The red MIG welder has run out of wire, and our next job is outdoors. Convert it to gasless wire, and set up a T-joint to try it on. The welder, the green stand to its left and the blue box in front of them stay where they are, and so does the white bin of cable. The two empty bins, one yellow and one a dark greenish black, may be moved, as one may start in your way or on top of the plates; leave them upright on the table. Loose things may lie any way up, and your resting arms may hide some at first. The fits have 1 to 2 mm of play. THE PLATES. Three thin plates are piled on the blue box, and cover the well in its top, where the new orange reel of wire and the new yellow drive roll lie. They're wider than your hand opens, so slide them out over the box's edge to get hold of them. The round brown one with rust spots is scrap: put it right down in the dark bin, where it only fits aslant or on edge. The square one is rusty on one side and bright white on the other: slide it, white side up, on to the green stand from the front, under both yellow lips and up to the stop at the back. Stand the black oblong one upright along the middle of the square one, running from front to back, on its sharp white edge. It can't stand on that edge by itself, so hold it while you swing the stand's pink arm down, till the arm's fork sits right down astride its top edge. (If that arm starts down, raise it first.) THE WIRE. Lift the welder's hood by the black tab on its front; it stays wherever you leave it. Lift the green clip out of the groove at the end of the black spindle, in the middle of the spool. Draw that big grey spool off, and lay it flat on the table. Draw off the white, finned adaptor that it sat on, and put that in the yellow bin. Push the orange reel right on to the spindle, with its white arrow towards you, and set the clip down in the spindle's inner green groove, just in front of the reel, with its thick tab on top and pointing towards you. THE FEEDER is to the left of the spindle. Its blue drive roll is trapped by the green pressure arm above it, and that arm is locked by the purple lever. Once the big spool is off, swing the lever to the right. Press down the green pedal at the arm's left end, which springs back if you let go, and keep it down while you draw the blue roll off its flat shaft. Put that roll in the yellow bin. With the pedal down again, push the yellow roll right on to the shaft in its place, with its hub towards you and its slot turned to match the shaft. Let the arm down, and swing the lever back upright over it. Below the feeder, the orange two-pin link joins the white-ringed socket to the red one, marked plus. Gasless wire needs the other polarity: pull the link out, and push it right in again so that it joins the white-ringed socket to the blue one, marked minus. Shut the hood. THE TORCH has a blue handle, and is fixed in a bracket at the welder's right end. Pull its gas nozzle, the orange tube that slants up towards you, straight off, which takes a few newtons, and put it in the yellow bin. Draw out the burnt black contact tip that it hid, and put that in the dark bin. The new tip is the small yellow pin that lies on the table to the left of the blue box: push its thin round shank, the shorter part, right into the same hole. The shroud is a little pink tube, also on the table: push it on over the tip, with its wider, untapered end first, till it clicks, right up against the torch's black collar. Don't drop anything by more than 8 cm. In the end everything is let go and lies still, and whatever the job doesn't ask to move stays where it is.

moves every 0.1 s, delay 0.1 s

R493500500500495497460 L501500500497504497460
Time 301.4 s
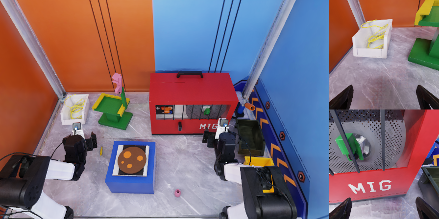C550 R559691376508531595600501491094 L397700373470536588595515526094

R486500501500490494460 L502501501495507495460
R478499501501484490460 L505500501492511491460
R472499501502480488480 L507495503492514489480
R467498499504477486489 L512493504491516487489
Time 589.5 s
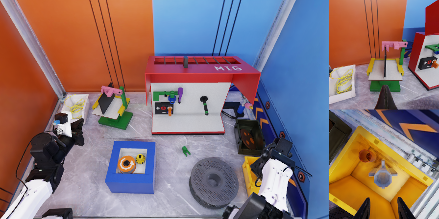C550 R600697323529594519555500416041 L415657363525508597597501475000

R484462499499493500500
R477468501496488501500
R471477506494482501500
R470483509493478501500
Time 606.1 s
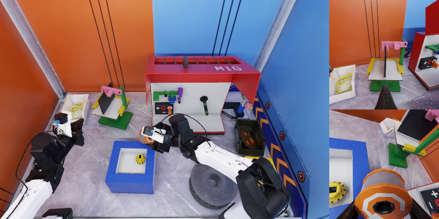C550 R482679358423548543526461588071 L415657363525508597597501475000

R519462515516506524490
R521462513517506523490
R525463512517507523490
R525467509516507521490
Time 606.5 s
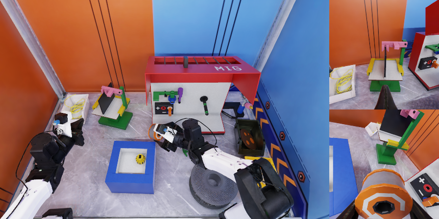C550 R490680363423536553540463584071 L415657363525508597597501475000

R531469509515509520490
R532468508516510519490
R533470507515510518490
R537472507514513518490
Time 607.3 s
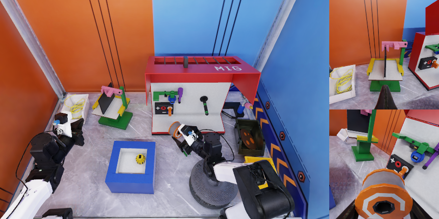C550 R513683367436517575570472566071 L415657363525508597597501475000

R534476505511516513490
R535477505510518513490
R537476505510520514490
R544479504509523515490
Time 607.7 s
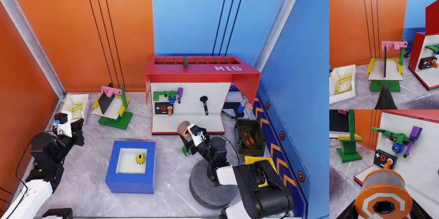C550 R522684369446514583580478555071 L415657363525508597597501475000

R547481505507526515490
R546481504507527515490
R545480504507528515490
R542480504508527514490
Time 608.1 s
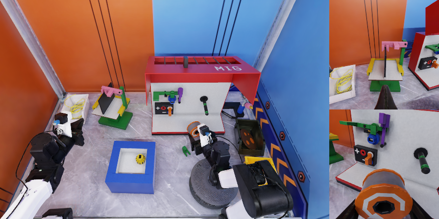C550 R533687370465514593592487537071 L415657363525508597597501475000

R540480505509526513490
R530478503510519510490
R523478507511515508490
R517476510513511507490
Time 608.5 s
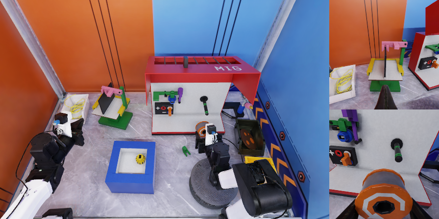C550 R544689372488516598599495513071 L415657363525508597597501475000

R515476513514509506490
R512470513516507506490
R509462513518506505490
R507460513519504505490
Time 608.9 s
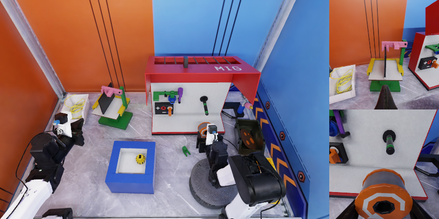C550 R547693375494519598600497506071 L415657363525508597597501475000

R505461514519503505490
R505464513518502504490
R505465512518502504490
R504464509517502504490
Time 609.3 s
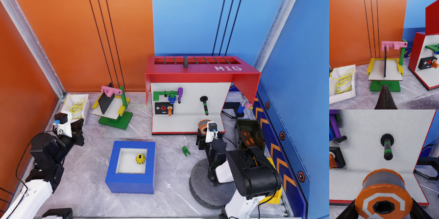C550 R547692378496516599600497505071 L415657363525508597597501475000

R503463506517502504490
R503463503516501504490
R504464503516501504490
R503465503515501504490
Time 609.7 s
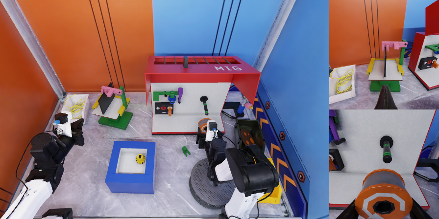C550 R547692379496514599600497504071 L415657363525508597597501475000

R503465503515501504490
R502467502515501503490
R502470501513501503490
R502475501511501502490
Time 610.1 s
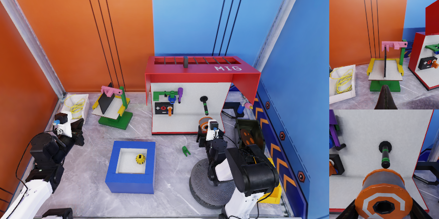C550 R548689380497509599600499503071 L415657363525508597597501475000

R501481500509501502490
R501485500507500501490
R501491500504500500490
R500497500
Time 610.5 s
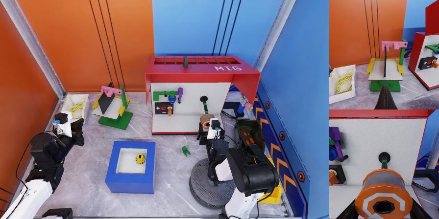C550 R548684380497502600600500503071 L415657363525508597597501475000

hold
R499502500
R499502500
R499502500
R499502500
R499502500
R499502500
R499502500
hold
R499501503
R500500505
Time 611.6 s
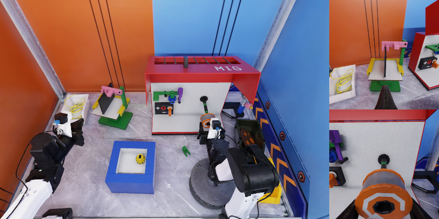C550 R548683380497500600600500503071 L415657363525508597597501475000

R500499508500501500490
R500500508
R500502508
R500506508
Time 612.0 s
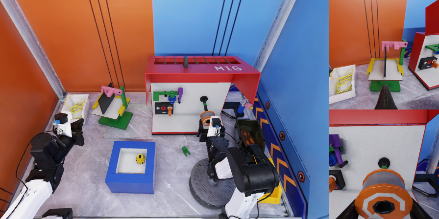C550 R548681382497499600600501503071 L415657363525508597597501475000

R501509506
R501510504
R501510502
R501509502
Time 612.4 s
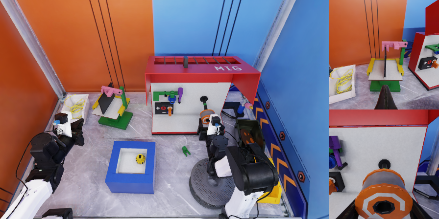C550 R548680384497498600600501503071 L415657363525508597597501475000

R501508501
R501508501
R501507501
R501505501
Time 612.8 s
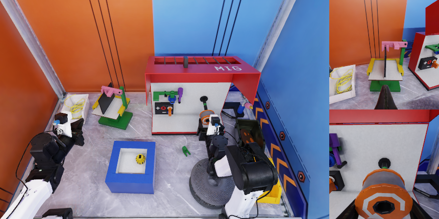C550 R548682384497500600600501503071 L415657363525508597597501475000

R501502500
hold
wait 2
R501499503502501500490
R500499505
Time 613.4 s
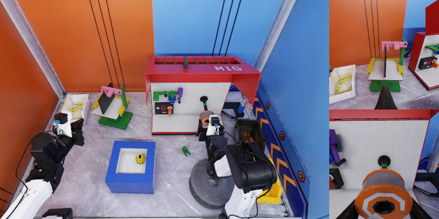C550 R548683384498501600600500502071 L415657363525508597597501475000

R500498505
R500495502
R500497500
R500498500
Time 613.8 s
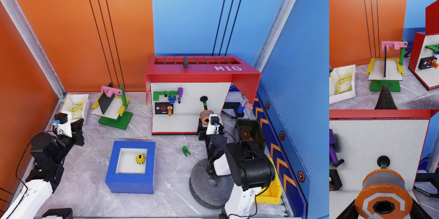C550 R548683385499500600600500501071 L415657363525508597597501475000

R500498500
R500498500
R499497500
R500497500
R500497500
R500498500
R499498500
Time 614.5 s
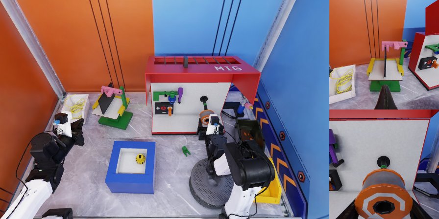C550 R548683385499500600600500501071 L415657363525508597597501475000

R499499502
R500499505
R499499504
R500500503
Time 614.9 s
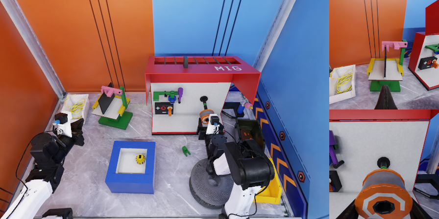C550 R548683386499499600600500501071 L415657363525508597597501475000

hold
hold
R499500509
R499500518
R499499525
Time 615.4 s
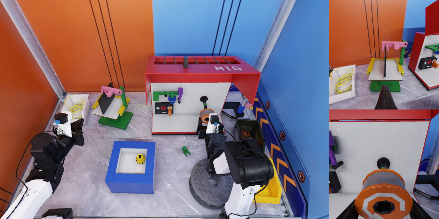C550 R548683388499499600600500501071 L415657363525508597597501475000

R499500526
R499500526
R499500526
R499500526
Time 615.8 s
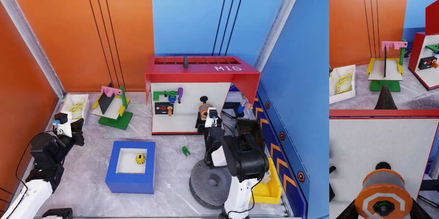C550 R548683396499498600600500501071 L415657363525508597597501475000

R500500525500499500490
R500500517
R500501515
R500501513
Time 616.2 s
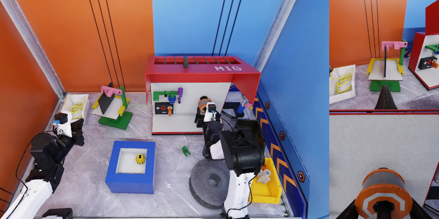C550 R548683403499498600600500501071 L415657363525508597597501475000

R500501511
R500501510
R500501509
R500501511
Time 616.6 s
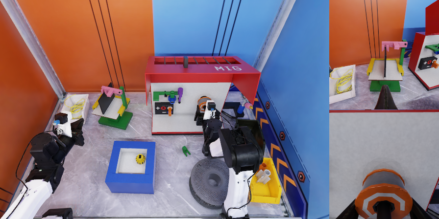C550 R548683406499497600600500501071 L415657363525508597597501475000

R500501511
R500501511
R500501510
R500501507
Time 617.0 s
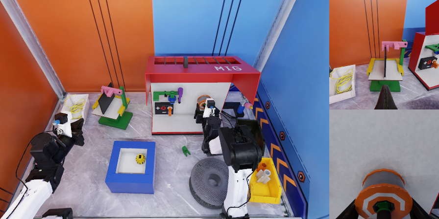C550 R548683409499497600600500501071 L415657363525508597597501475000

R500501505
R500501505
R500501505
R500501505
R500501505
R500501505
R500501505
R500501505
R500501505
R500501505
R500501505
R500501505
R500501505499499500515
R500501505499499500515
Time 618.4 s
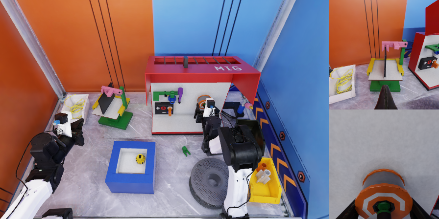C550 R548683410499497600600500501071 L415657363525508597597501475000

R500501505499499500513
R499504503
R499504503
R499504503
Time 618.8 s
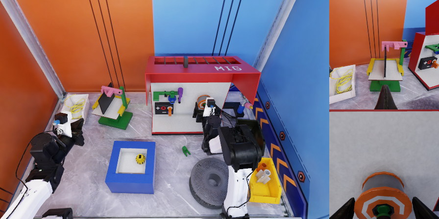C550 R548682410499496600600500501084 L415657363525508597597501475000

R498504491
R497504478
R497505466
R497504456497499500500
R498498455
R497495455
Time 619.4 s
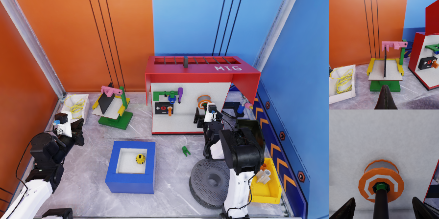C550 R549684402499499600600500501084 L415657363525508597597501475000

R497499455498499500500
R498504454496500499500
R499510462491501497500
R499516470487502495500
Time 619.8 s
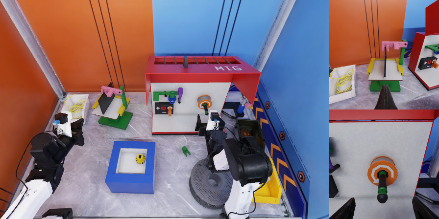C550 R549682391498498600600500502084 L415657363525508597597501475000

R497524479482502494500
R497536482476502493500
R495546484472501493500
R494550484471500492500
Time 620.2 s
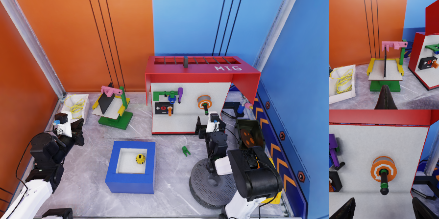C550 R548680385500505600600497501084 L415657363525508597597501475000

R492549484471499492500
R491544485472498492500
R489538485473498492500
R489536485473497492500
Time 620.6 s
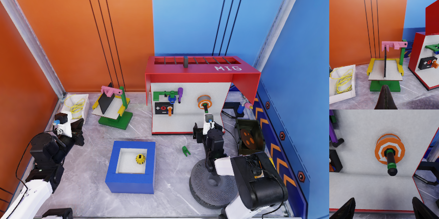C550 R545688383499523597600492503084 L415657363525508597597501475000

R488537483473497492500
R488537481472496492500
R487536479472496492500
R487533478472495492500
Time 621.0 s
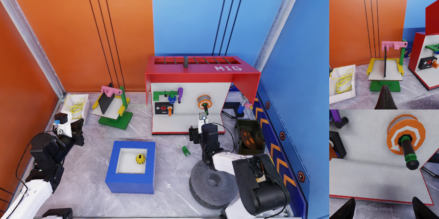C550 R540693382497543590599487510084 L415657363525508597597501475000

R487530476472495492500
R487529475472495492500
R486530473471494492500
R487531471470494491500
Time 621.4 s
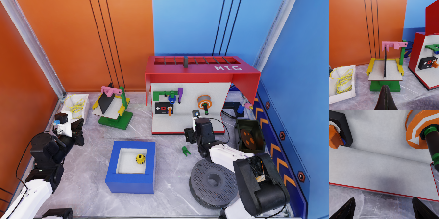C550 R535695382496558581597484517084 L415657363525508597597501475000

R487534469469494491500
R488535467467493491500
R489533465467493491500
R490530464467493491500
